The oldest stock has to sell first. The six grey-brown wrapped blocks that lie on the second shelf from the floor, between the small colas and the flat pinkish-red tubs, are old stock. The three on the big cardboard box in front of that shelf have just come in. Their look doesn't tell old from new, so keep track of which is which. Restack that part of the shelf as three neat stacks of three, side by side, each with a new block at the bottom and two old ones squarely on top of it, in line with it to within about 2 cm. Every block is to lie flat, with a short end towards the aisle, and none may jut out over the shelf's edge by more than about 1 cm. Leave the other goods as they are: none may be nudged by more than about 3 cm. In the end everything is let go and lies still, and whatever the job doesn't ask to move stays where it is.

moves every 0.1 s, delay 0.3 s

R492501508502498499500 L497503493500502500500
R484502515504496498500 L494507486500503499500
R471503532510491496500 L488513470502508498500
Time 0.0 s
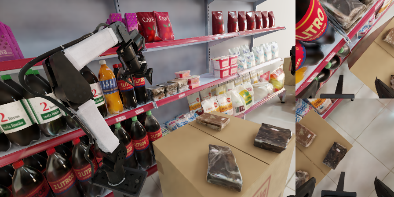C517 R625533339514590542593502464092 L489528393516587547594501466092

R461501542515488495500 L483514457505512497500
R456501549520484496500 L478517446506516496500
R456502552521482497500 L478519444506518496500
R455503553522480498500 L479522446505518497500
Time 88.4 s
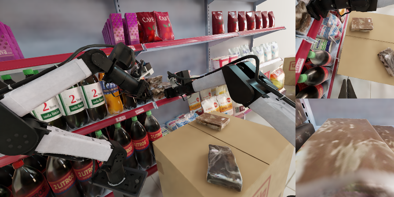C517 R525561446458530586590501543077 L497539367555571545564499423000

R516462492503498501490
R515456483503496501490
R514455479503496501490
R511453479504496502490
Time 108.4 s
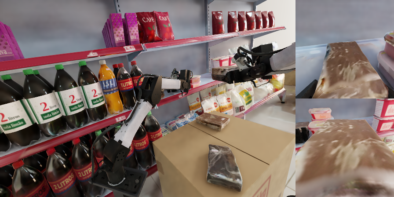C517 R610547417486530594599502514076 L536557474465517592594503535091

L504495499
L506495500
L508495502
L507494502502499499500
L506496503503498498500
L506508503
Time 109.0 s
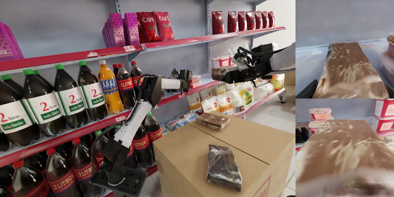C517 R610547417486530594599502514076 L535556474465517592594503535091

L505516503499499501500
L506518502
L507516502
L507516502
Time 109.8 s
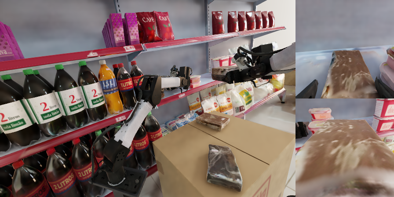C517 R610547417486530594599502514076 L534551475461514591592501539091

L505500500
L505496500501502498500
L504497499
L504498499
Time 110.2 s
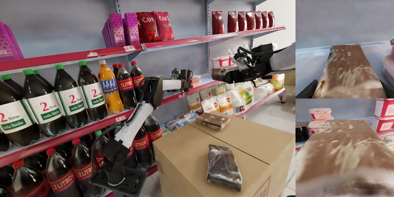C517 R610547417486530594599502514076 L535556475460515591592504540091

L503499500
L502499500
hold
hold
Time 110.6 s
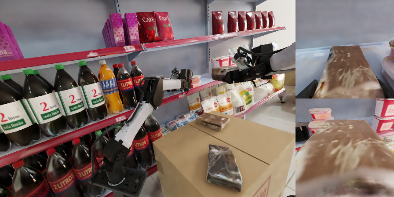C517 R610547417486530594599502514076 L535555475461515591592503539091

hold
hold
hold
L499499499500500500460
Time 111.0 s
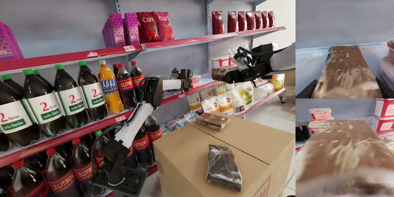C517 R610547417486530594599502514076 L535555476462515591592502538091

L499500499500500500460
L499500499500500500460
L499500499499500500460
L499500499499500501460
hold
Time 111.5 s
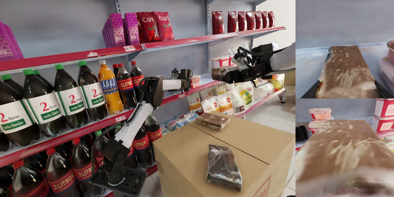C517 R610547417486530594599502514076 L535555476462514591592501538078

hold
L501497498
L502495497
L502489494
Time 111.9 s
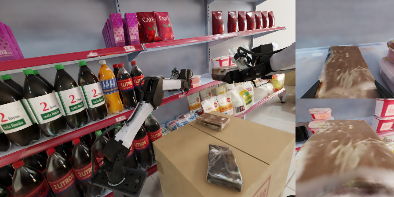C517 R610547417486530594599502514076 L535555476462514591592501538078

L503483491
L503479484
L503476478
L503474469
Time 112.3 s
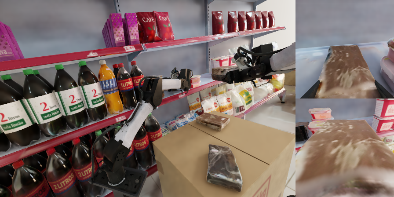C517 R610547417486530594599502514076 L535555475462516591592502538078

L504471463504500499490
L501471460505499498490
L498471460505498498490
L493471463506496497490
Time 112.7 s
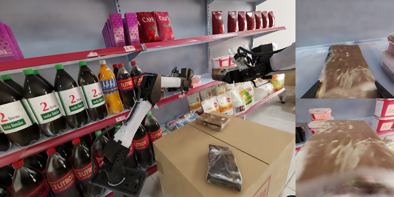C517 R610547417486530594599502514076 L535555470463518591593505537078

L489473465507495497490
L487473469507494496490
L487474473507494497490
L490474478507494497490
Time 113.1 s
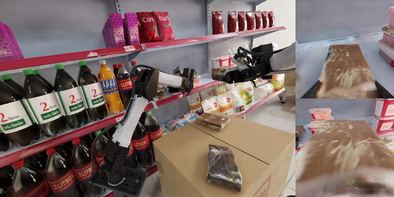C517 R610547417486530594599502514076 L535555458465519592594507534078

L491474481507494497490
L493474486507494497490
L494474488507494498490
L495474491507495498490
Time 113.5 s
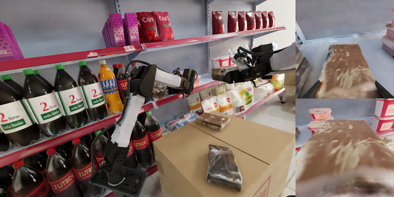C517 R610547417486530594599502514076 L532555451464519591593506535078

L496473492506495499490
L496473492506495499490
L497473493506496499490
L498473494507496499490
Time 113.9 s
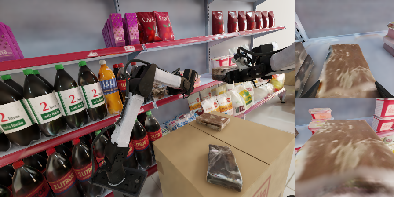C517 R610547417486530594599502514076 L532555450463519591593504537078

L497474495506496499490
L495476496506496499490
L495479498505496498490
L496483500503497498490
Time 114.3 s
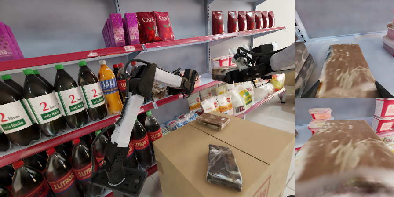C517 R610547417486530594599502514076 L532555449463518591593505537077

L498489501
L501494502
L502496502
L502498502
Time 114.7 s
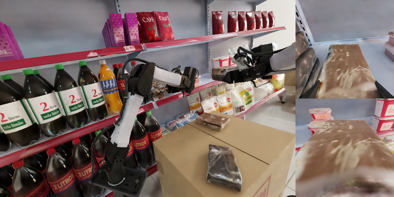C517 R610547417486530594599502514076 L530550447459515590591504541077

L502499502
L501501501
L501503501
L501504501
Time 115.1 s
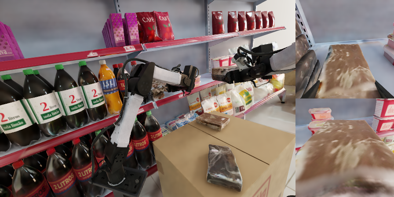C517 R610547417486530594599502514076 L531548448459515590591502541077

L501503501
L501503501
L501503501
L501503501
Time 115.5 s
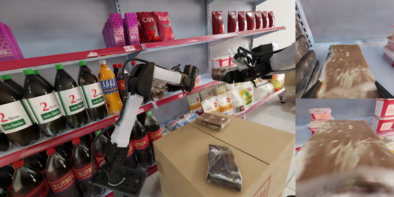C517 R610547417486530594599502514076 L531548448459515590591501541077

L501503501
L500503501
L500502501
L500502501
L500502501
L499503500
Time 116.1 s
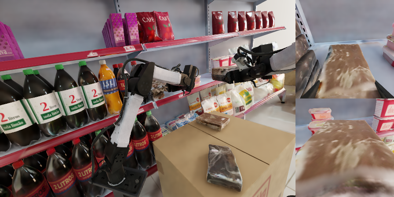C517 R610547417486530594599502514076 L531548448460515590591501541077

L499504498
L498506496500499501490
L496508494500498501490
L495511491500497501490
L494513489500496502490
L494516488500496502490
L494518488500496502490
L495523489500497502490
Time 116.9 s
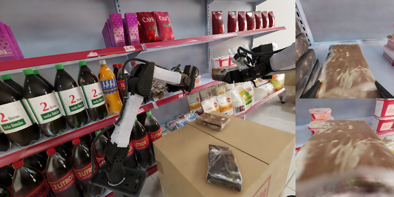C517 R610547417486530594599502514076 L530549447459516590591501541077

L495527491500498503490
L495526492500498504490
L496523492499498505490
L496519492498498506490
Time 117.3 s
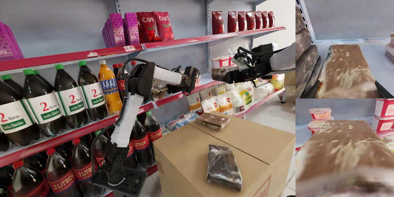C517 R610547417486530594599502514076 L530552446458516589590498543077

L496517493499498505490
L496517493499498505490
L496517493498498506490
L496517493498498506490
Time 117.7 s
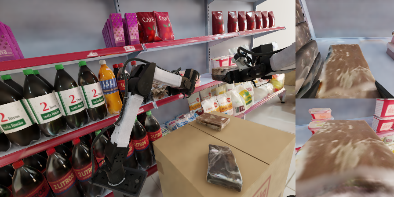C517 R610547417486530594599502514076 L529553446458516589590497543077

L497516493498498506490
L497515494498499505490
L499511496499499503490
L499509498
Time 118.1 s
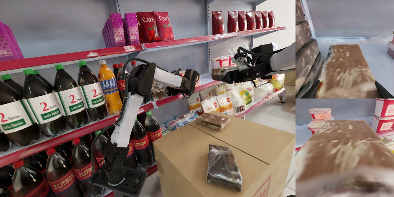C517 R610547417486530594599502514076 L529554446457515589590498543077

L501509499
L501508500
L501508500
L501508500
